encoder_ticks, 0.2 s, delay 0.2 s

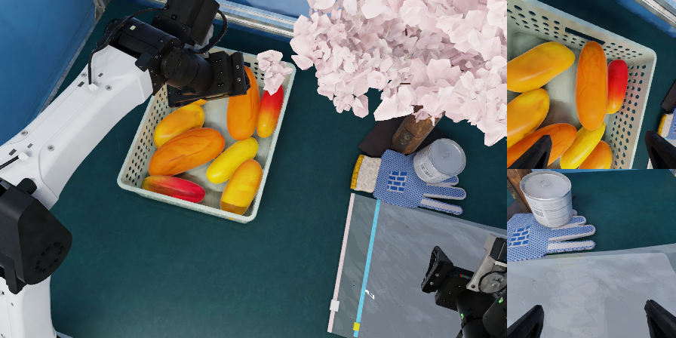R joints -1 86 26 24 -2 0, 371 -309 59, 81 1 -59, 1 -100 -1, 92. L joints -11 125 116 -56 7 -33, 514 184 150, 41 -21 -89, 28 -90 34, 89. Camera 161 6 762, 35 11 -93, 31 -95 0
2036,3022,2339,2327,2023,2045,92,1921,3467,3373,1415,2133,1669,89

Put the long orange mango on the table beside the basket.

2036,3022,2339,2327,2023,2045,92,1899,3513,3428,1401,2123,1656,90
